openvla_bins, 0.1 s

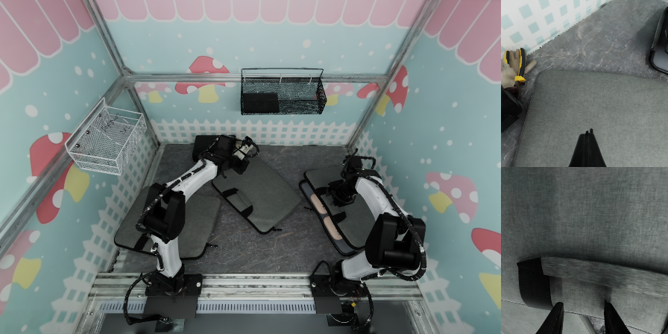R 346 137 892, -12 42 90, 28 88 -38, 33. L -18 -22 930, 52 0 86, 72 55 -43, 0. Camera 896, 2 -63 -78

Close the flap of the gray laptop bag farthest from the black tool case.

125 135 135 128 127 128 92 134 129 130 129 131 130 0
